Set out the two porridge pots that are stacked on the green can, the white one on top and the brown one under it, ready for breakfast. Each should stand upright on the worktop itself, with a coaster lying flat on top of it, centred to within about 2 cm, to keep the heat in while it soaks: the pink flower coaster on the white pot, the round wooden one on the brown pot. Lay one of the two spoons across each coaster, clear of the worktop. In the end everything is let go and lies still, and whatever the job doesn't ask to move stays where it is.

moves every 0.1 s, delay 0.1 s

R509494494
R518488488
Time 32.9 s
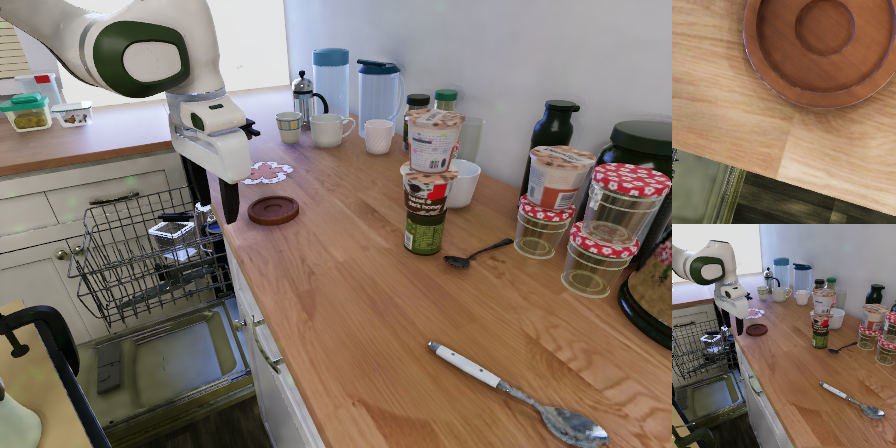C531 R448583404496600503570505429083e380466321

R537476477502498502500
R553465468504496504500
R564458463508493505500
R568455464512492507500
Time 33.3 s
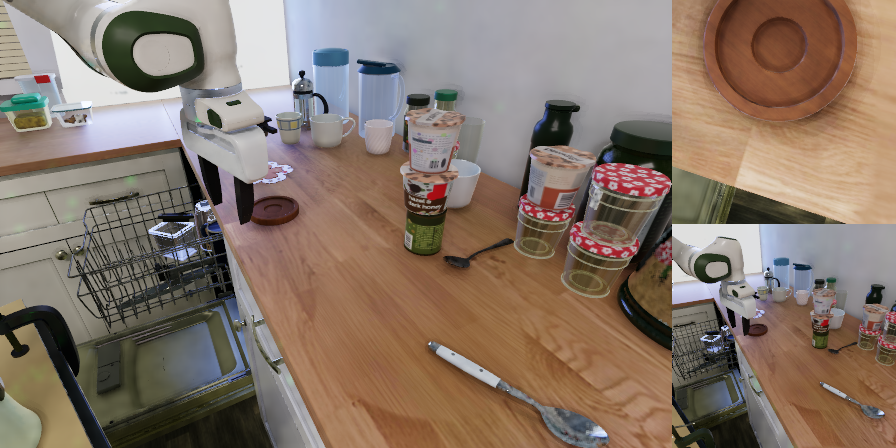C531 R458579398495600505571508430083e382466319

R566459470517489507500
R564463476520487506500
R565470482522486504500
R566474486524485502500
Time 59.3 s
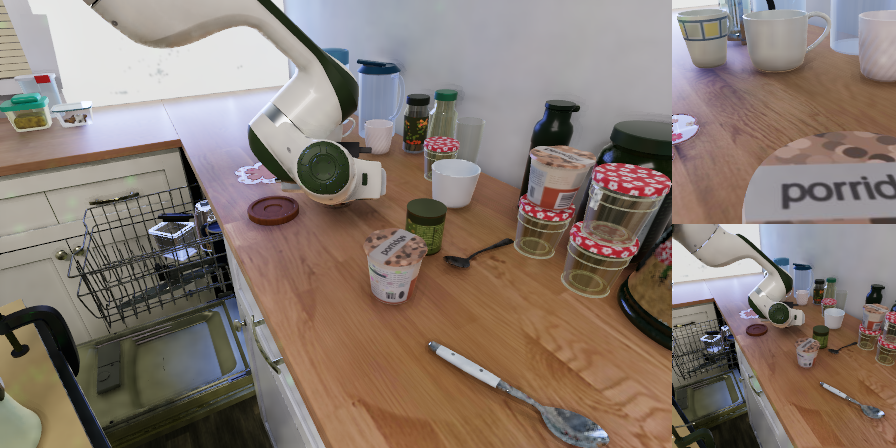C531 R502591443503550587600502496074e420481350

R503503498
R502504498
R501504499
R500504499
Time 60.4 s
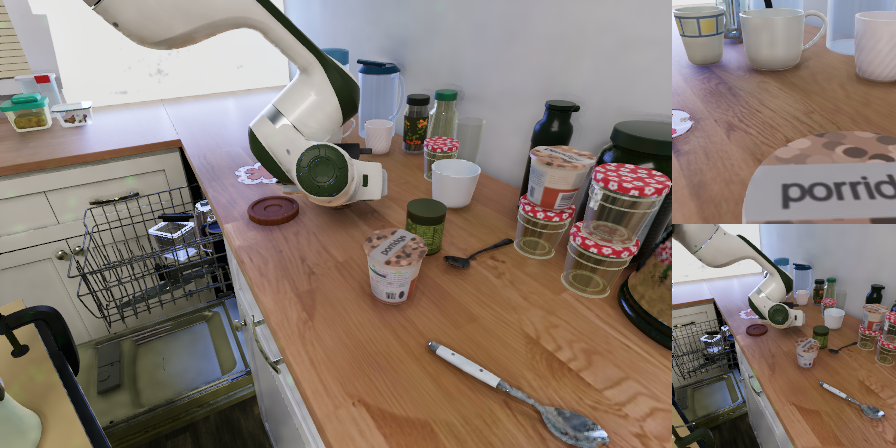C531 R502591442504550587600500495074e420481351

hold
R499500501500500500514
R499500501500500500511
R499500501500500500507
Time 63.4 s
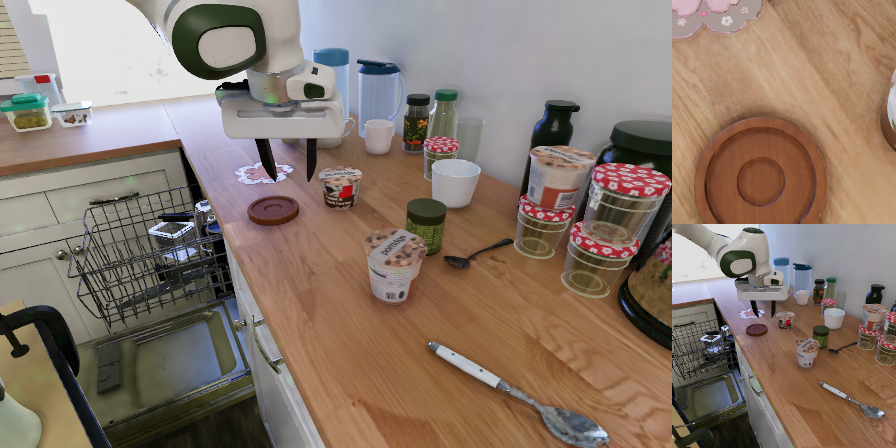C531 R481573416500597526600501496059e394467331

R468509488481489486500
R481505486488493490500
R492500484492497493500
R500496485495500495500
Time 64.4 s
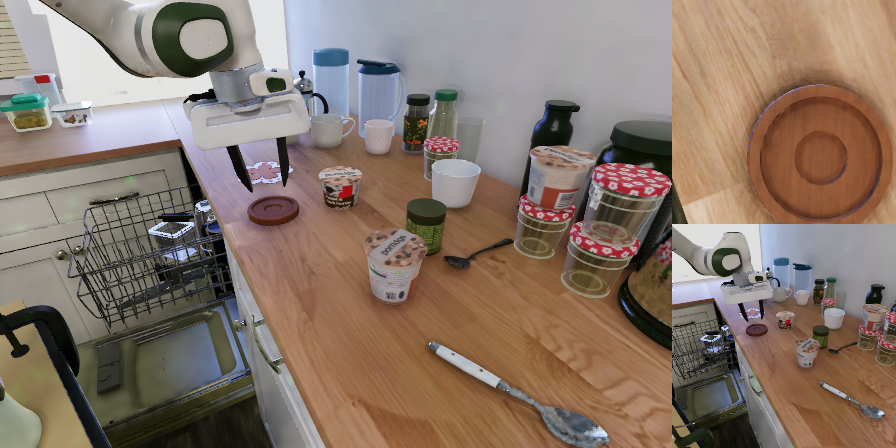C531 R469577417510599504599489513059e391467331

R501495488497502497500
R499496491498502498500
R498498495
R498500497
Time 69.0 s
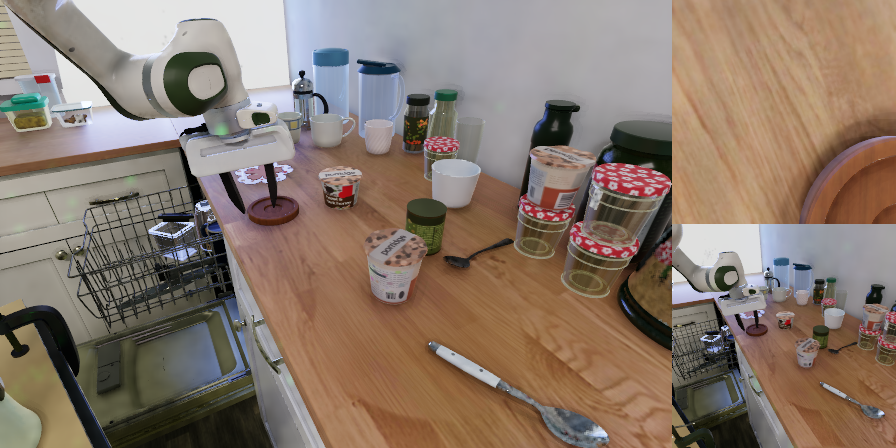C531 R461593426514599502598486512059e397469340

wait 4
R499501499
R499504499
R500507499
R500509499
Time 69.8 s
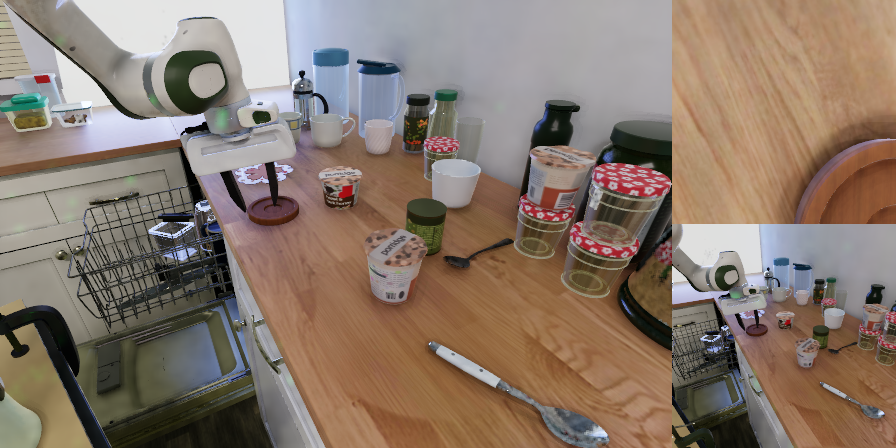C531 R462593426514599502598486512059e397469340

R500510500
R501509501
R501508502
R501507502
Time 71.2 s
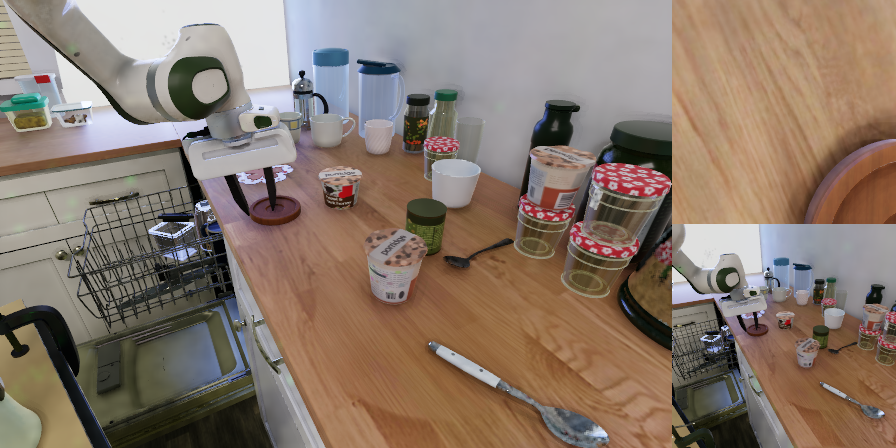C531 R462595426514599501598486512046e398470341

R500508499500500500485
R499508499500500501485
R499508499500500501485
R499508499500500501492
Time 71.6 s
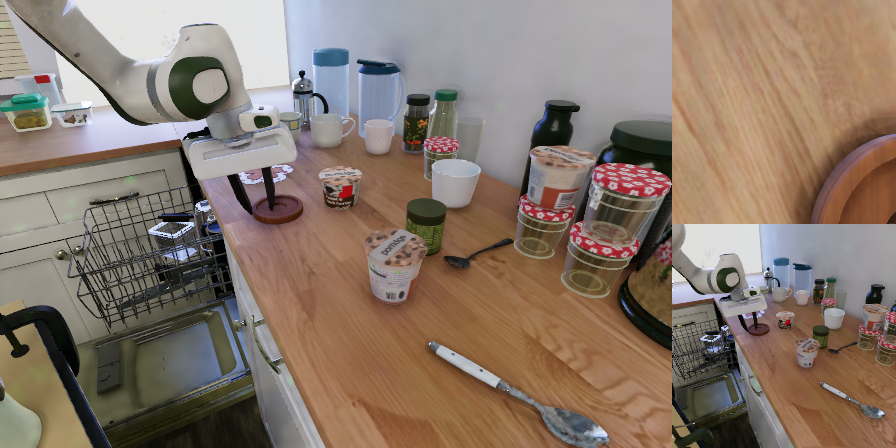C531 R462595426515599501598485512039e398470341

R499508499500500501492
R499510499500500501492
R499511499
R499512499
R499512499
R499512499
R499512499
R499512499
R499513499
R500500500500500500490
hold
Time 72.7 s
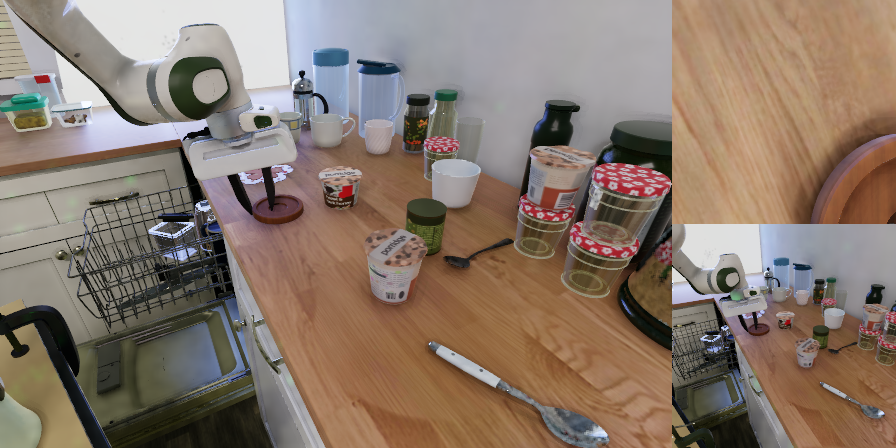C531 R462595426515599502598485512039e398470341

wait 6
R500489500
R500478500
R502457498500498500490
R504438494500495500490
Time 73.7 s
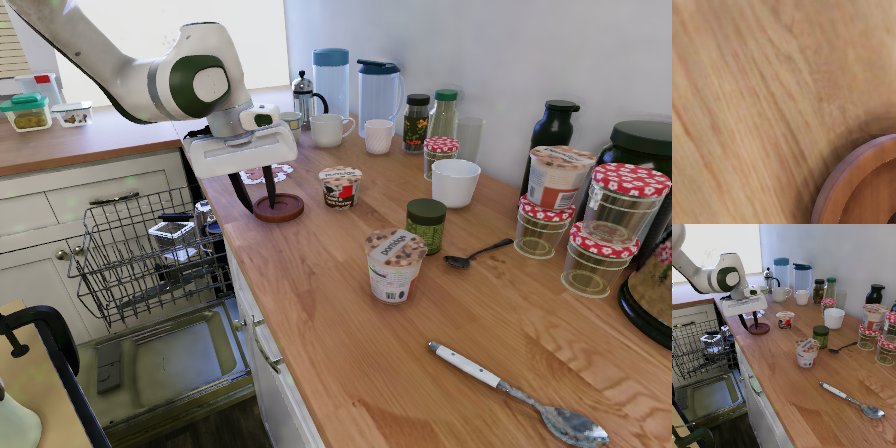C531 R463594427515599502598485512039e398470341

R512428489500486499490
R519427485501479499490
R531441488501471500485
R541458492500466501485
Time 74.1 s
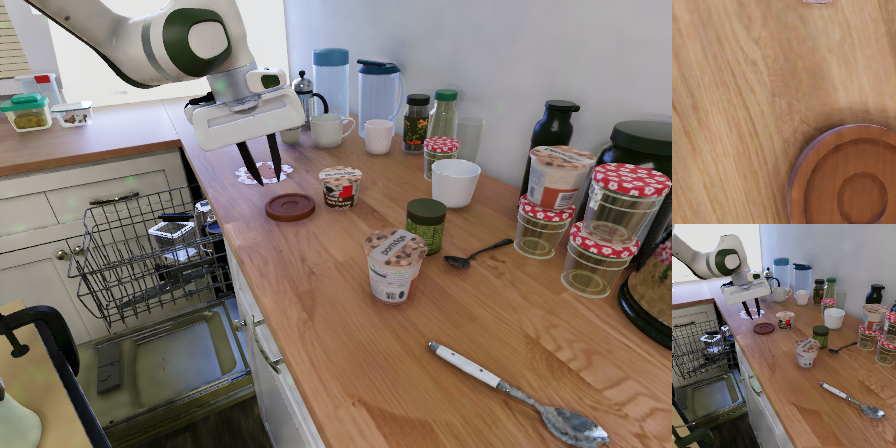C531 R470576426519598503595481525026e394468336

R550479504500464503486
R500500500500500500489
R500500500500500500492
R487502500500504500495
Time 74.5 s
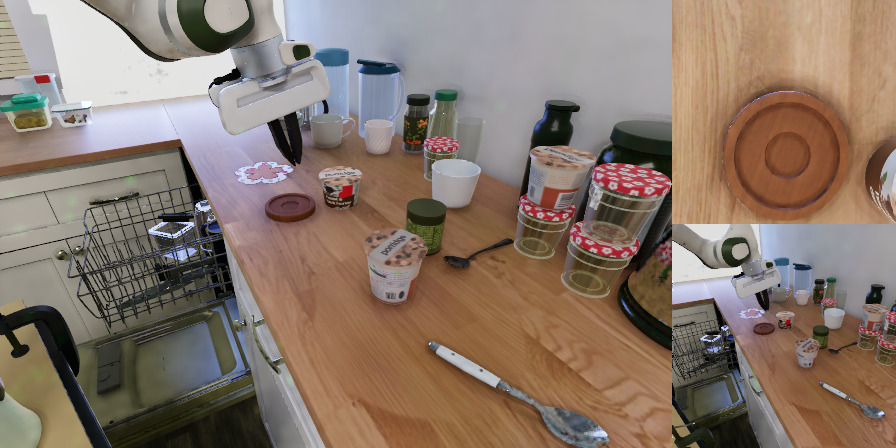C531 R483568423519598506586480548003e395468334

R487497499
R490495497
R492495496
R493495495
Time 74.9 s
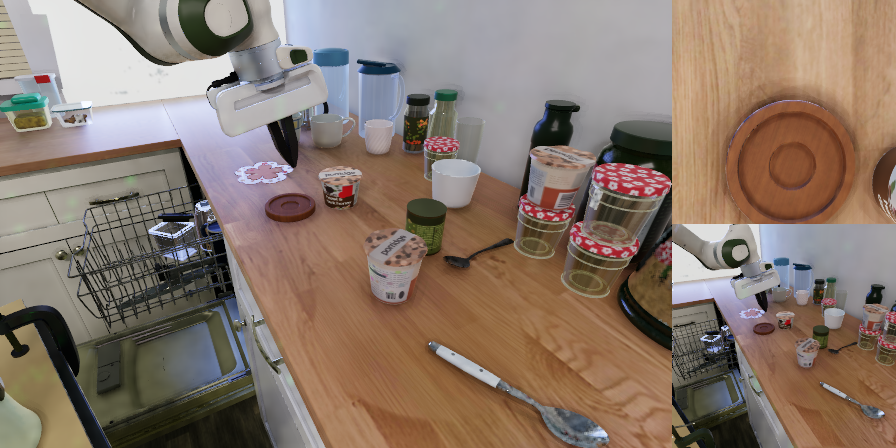C531 R481570425519598506587480545000e395468335

R493495495
R484504496501500500540
R476513498501500501540
R469525500501499502540
R466532501501499504527
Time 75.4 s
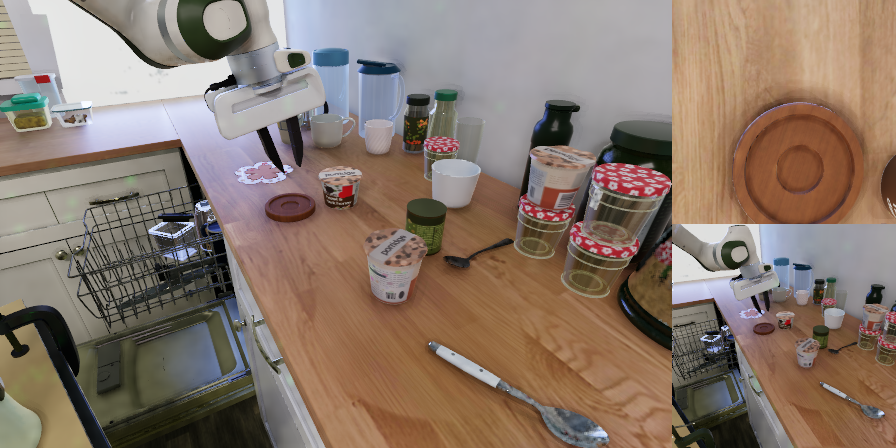C531 R480571425519598505587481545031e395468335

R472527500501499503513
R479527500502500504500
R485524501502500503500
R487523501502500504500
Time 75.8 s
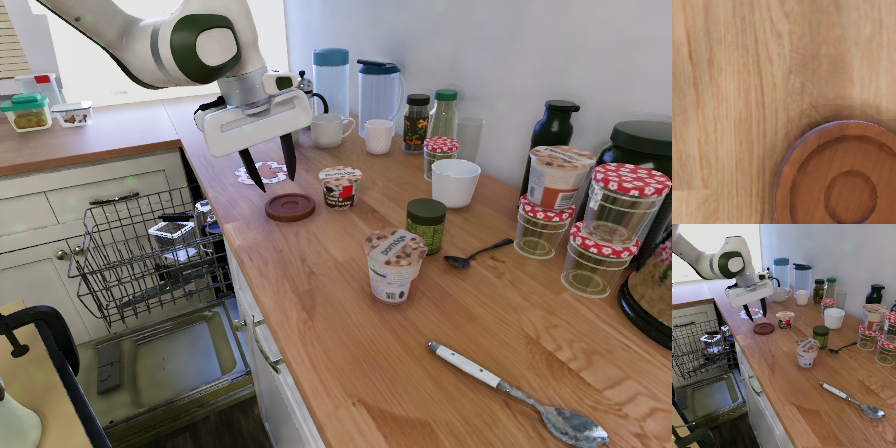C531 R472581425516599505587484546058e395468337

R488520502503500504500
R488516502503500503500
R489512502503501503500
R490510502503501503500
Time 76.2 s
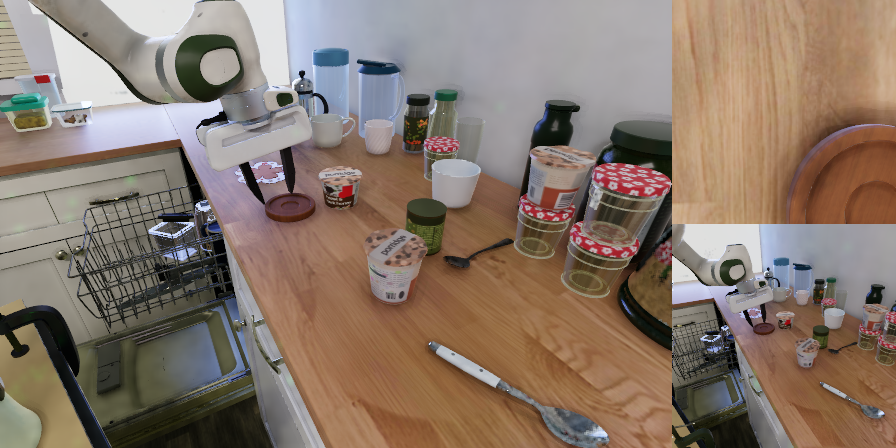C531 R471587425515599504587485547058e398469339

R491508502503501502500
R491508502503501502500
R491509501503501502500
R491508500503501502500
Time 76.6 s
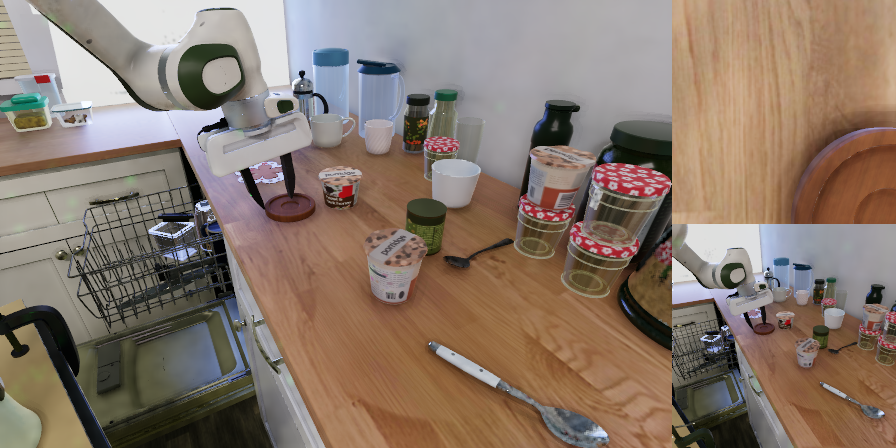C531 R471590425514599505587485547058e399469340

R492505500503501502500
R492502500503501502500
R492500500502501502500
R493499500502501502500
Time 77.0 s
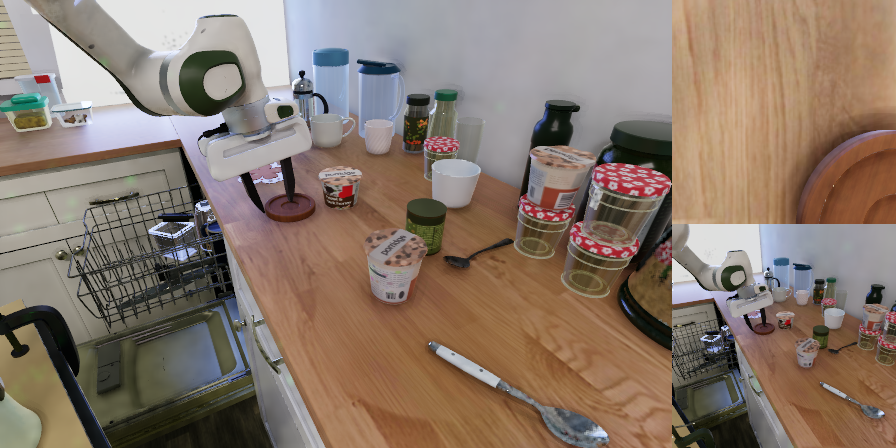C531 R471592425514599505587485547058e399470341

R493499500502501502500
R493499500502501502500
R493499500502501502500
R493499500502501502500
R493499500502501502500
R494499499
R496498498
R498498498
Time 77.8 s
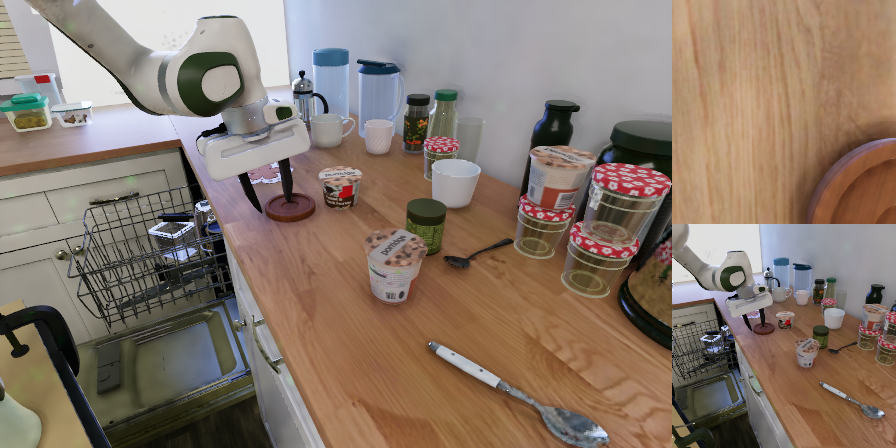C531 R469592426512599506588487545058e399470341

R500497497
R500497497
R500497497
R500497497
R500497497
R500496497
R500496497
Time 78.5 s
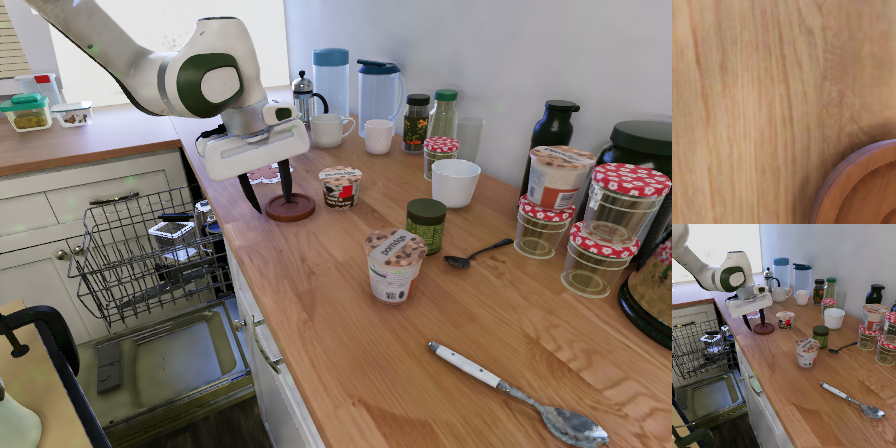C531 R469592426512599506588486545058e399470341

R499496498
R499497498
R499498499
R499498499
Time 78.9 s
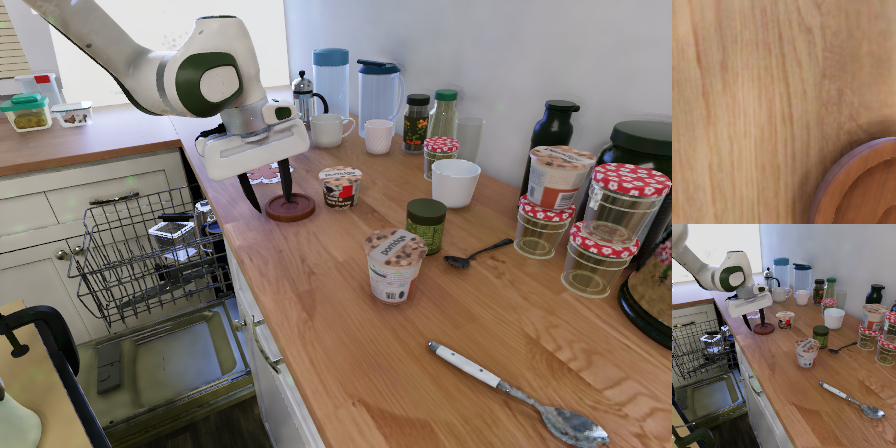C531 R469592426512599506588486545058e399469340

R500498499
R500498499
R500498499
R500498499
R500498499
R500498499
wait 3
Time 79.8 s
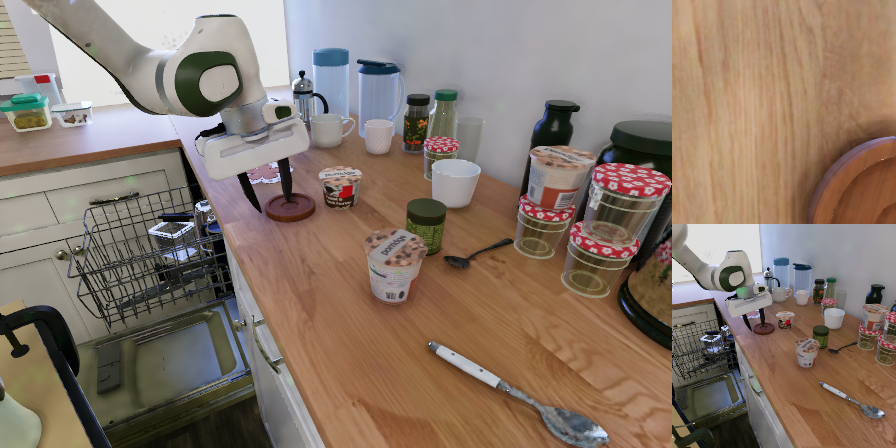C531 R469592425512599507588486546058e399469340

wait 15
R502502501
R504506502
R505508503
R504511503
R504513504
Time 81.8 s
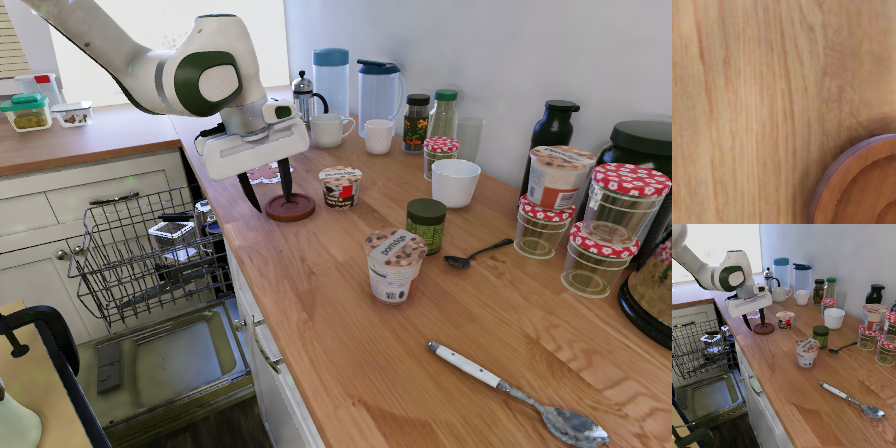C531 R469592425512599506588486546058e399469340

R504514504
R505514505
R505513505
R505512505
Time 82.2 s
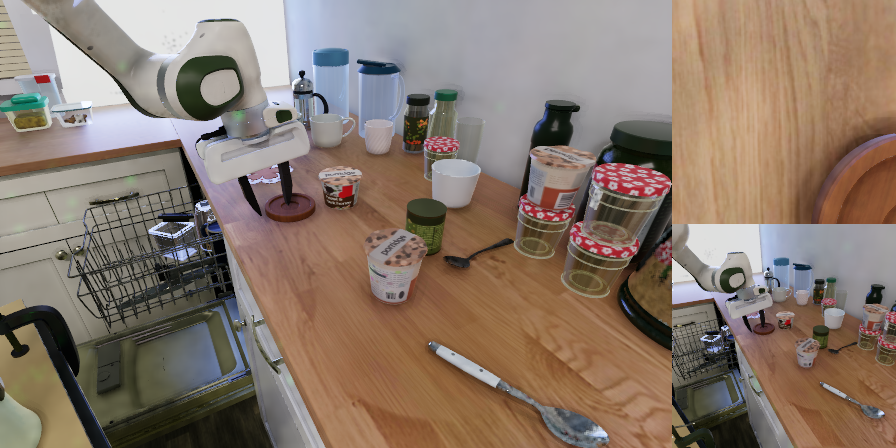C531 R469593425512599506588487546058e399470341

R505512505501499499492
R505512505501499499492
R505510504501499499492
R505509504
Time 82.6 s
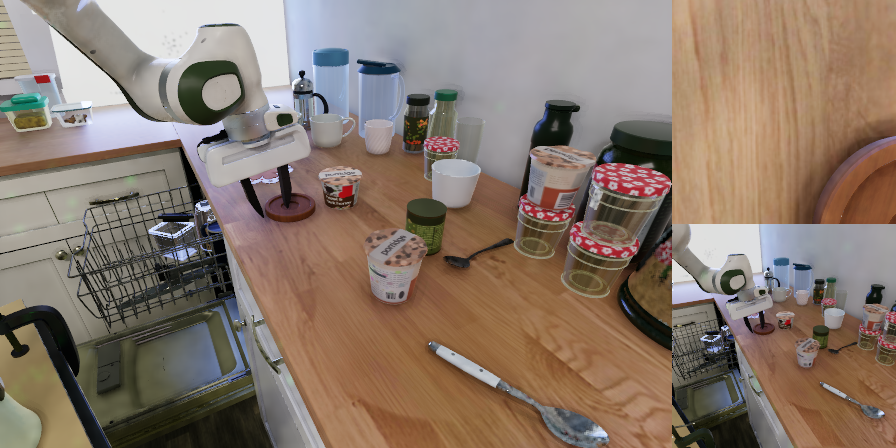C531 R469595425512599507588486546050e400470341

R505508504
R504507503
R504507503
R504507504
R505512504500499499492
R505513504500499499492
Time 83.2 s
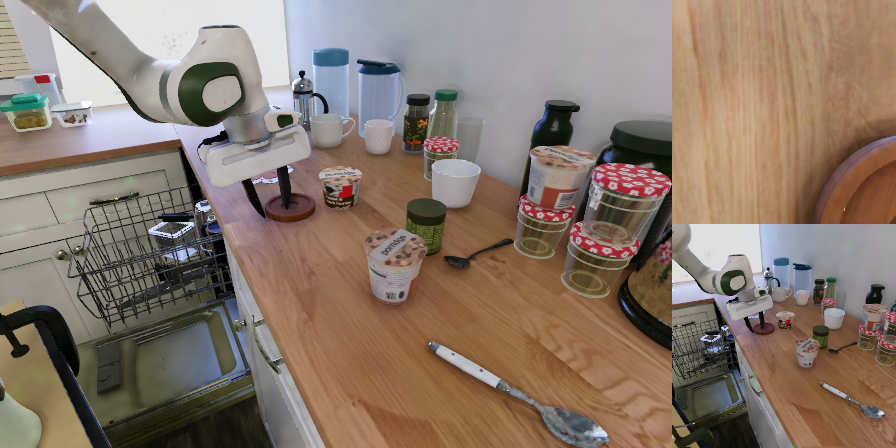C531 R469595425512599507588486546045e400470342

R505513503500500499485
R504513503499500500485
R503513502499499500485
R503514502499499500492
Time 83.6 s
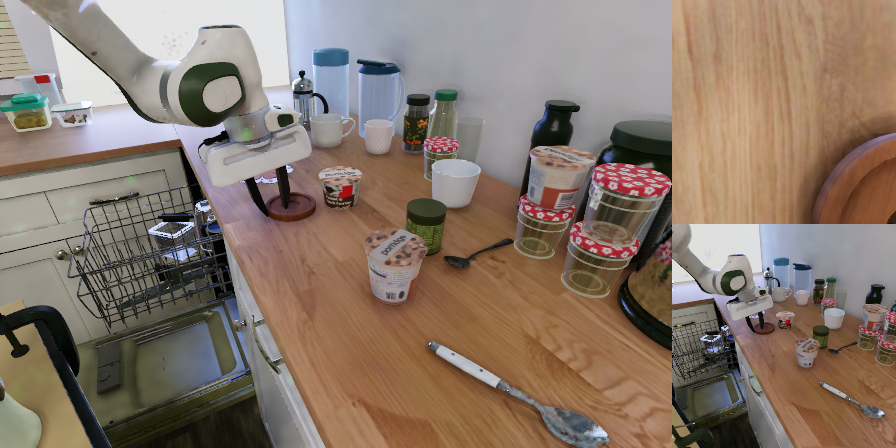C531 R470595426513599508588485546038e400470342

R503514502499499500492
R503517502499499500492
R503517503
R504518503
R503519502
R503519502
R503519502
R503519502
R503520502
R500500500500500500490
hold
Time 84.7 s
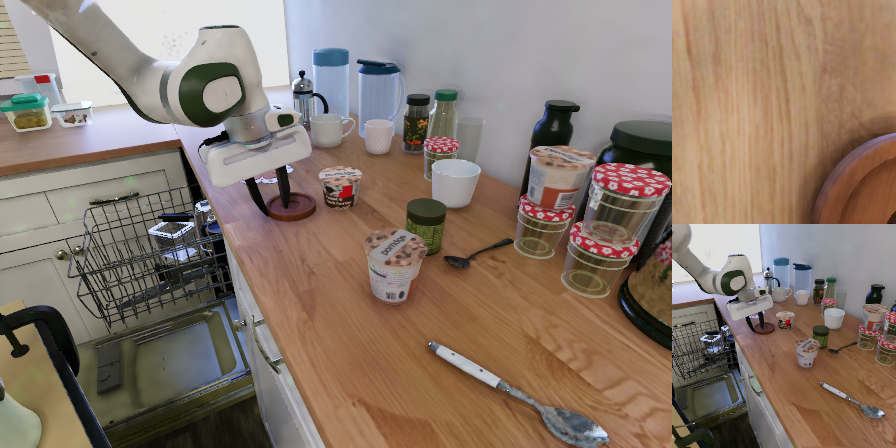C531 R470595426513599508588485546038e400470342

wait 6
R500489500
R500478500
R502456495500496498490
R505438491501493497490
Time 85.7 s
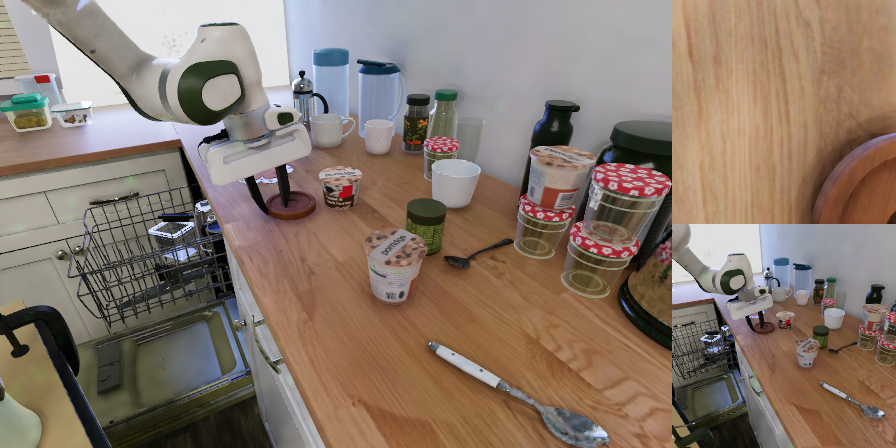C531 R470593426513599508588485546038e399470340

R512427484501484493490
R518424477502478490490
R527434474501470489490
R532447473500465489490
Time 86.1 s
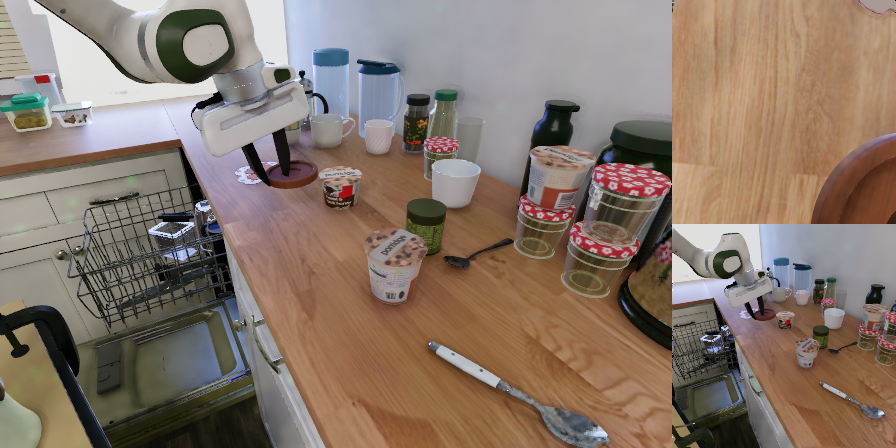C531 R474573422518598512577478560038e391467331

R539468483498462493490
R544485494496462496490
R549504514494465502490
R555518533492469507490
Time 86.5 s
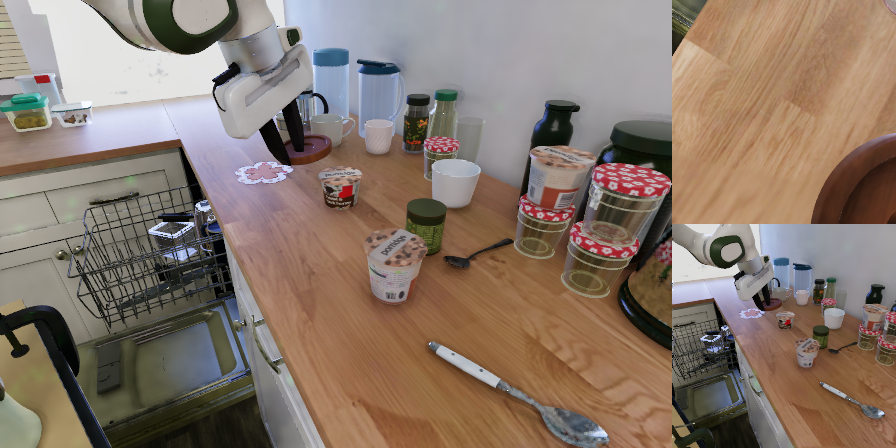C531 R484562415520596520546473585038e389466326

R555530546492476510490
R554540553492482511490
R543541545494488508490
R532538533495493505490
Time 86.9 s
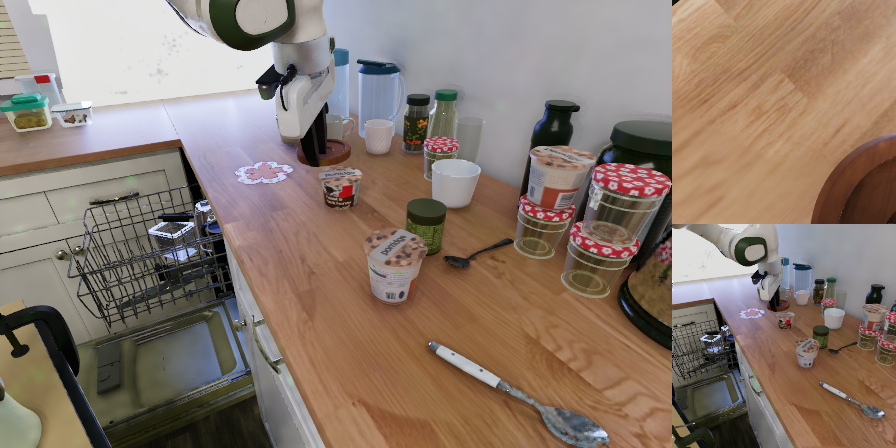C531 R495567423506598518525481595038e402470338

R521530520497497503490
R513521510498499502490
R509510505
R508504504
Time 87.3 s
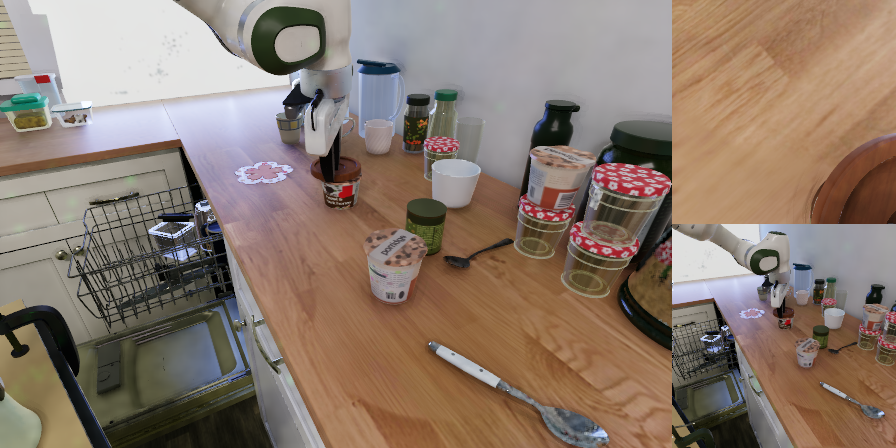C531 R500577429502599516522484596038e411475347

R508501503
R508501503
R508502503
R508502503
R508502503
R508502503
R508502503
R508502503
R506503502
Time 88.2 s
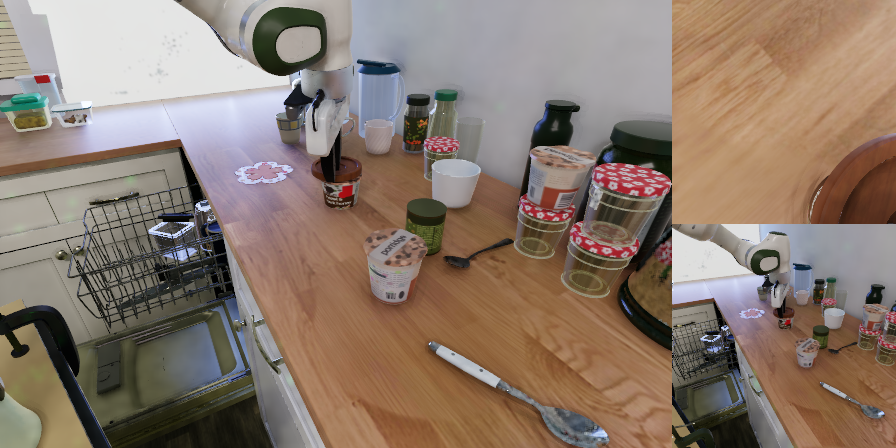C531 R501577429502599516522484596038e411475347

R504503502
R502503502
R501502501
hold
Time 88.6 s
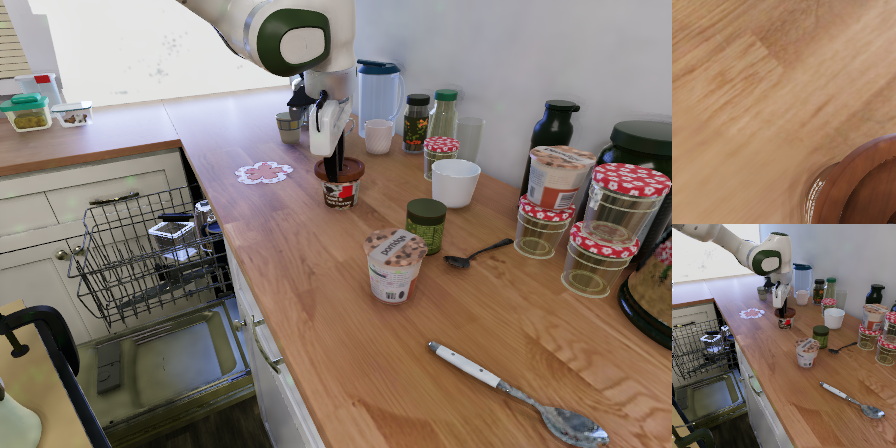C531 R502578429502599516522484596038e412476348

hold
R500501501499500500514
R500501501499500500510
R500501501499500500506
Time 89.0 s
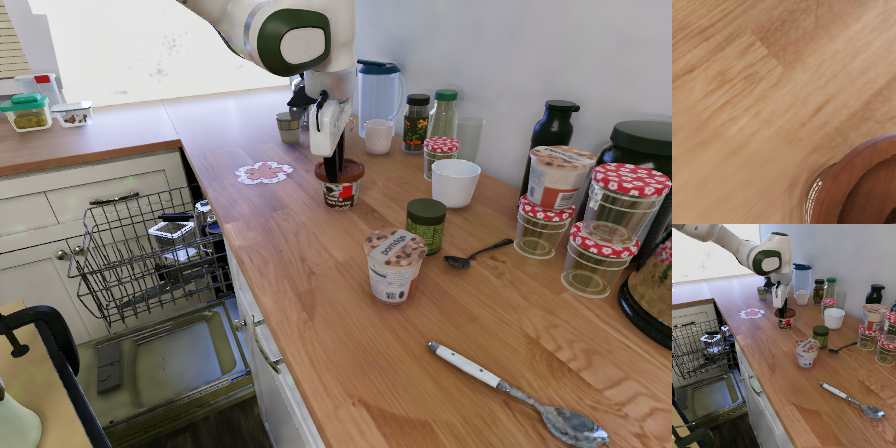C531 R502578430502599516522484596044e412476348

hold
hold
R500502500
R500502500
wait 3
R500490500
R500479500
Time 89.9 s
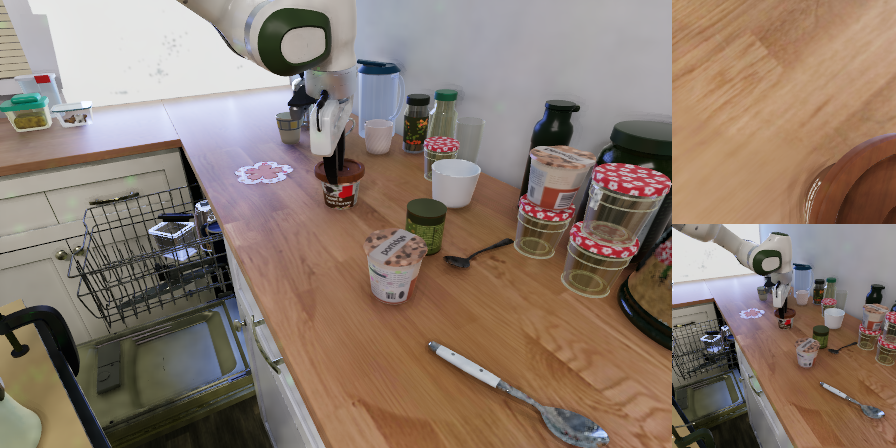C531 R502578430502599515522485596048e412476349

R509472496497497499500
R518469492495495498500
R539474479492489496492
R558481470488484494492
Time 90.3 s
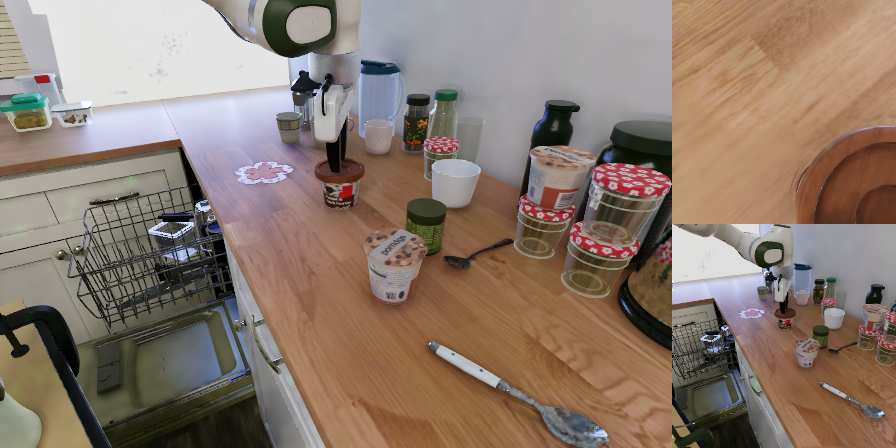C531 R504571430501599514519486597046e413477349

R573491461487479494488
R582499458487477494492
R585504456489475495494
R585505455491474496500
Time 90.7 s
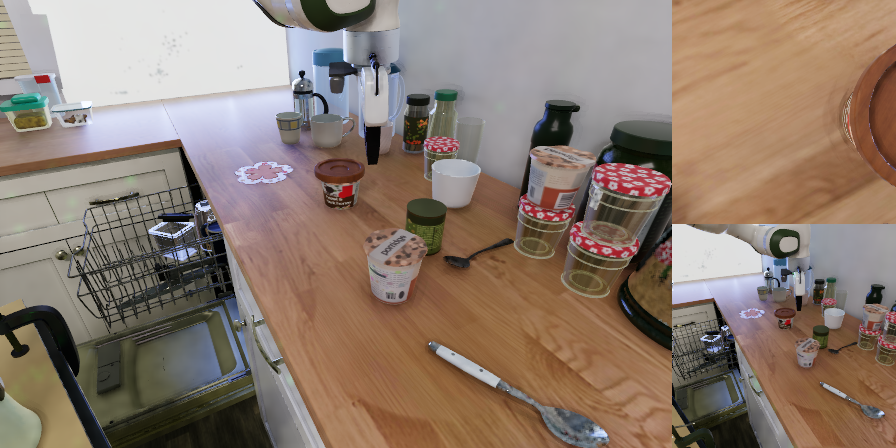C531 R522566418504600505497495600033e420481351

R582503453493473496500
R580501451495473496500
R576501450497473496500
R573501450498473497500
